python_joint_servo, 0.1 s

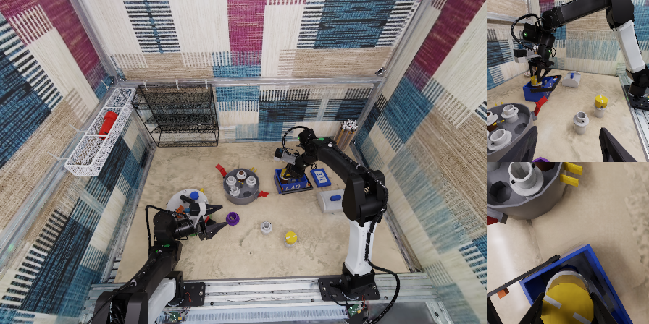R joints 12 119 103 -56 -23 -54, 446 -143 105, 17 44 -88, 94 -35 0, 42. L joints -3 55 8 47 69 0, 207 137 194, 31 -95 0, -95 -31 0, 63. Camera -113 60 882, 63 -1 -78, -3 -100 -1
right.servo_j([0.213, 2.086, 1.789, -0.972, -0.405, -0.944])
right.gripper.move(0.042)
left.servo_j([-0.049, 0.953, 0.139, 0.815, 1.212, 0.007])
left.gripper.move(0.063)

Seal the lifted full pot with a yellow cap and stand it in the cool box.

right.servo_j([0.211, 2.097, 1.794, -0.973, -0.407, -0.945])
right.gripper.move(0.027)
left.gripper.move(0.064)
